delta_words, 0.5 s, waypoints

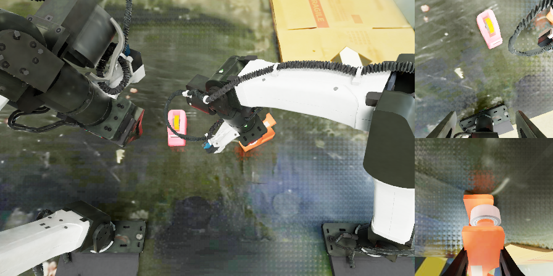R 115 525 288, 38 90 21, -47 -1 88, 34. L -163 366 212, 10 97 22, 90 0 -43, 68. Camera 595, 0 89 45, 100 0 0

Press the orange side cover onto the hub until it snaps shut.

R right 5 down 6 near 3 tipnear 1 tipright 1 close 34 L right 0 tipaway 0 open 1
